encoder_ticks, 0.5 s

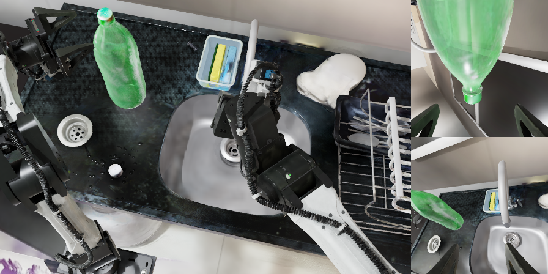R joints 47 73 74 -33 21 35, 306 11 327, 80 34 -49, 19 -92 -33, 53. L joints 41 107 92 -44 88 -119, 405 355 306, 67 -75 -3, 75 67 2, 89. Camera -94 -20 1029, 40 9 -91, 22 -98 0
2586,2879,2895,1675,2290,2442,53,2511,3264,3091,1543,3045,695,89

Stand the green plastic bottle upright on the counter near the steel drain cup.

2586,2879,2895,1675,2290,2442,54,2558,3238,3069,1507,3014,725,89
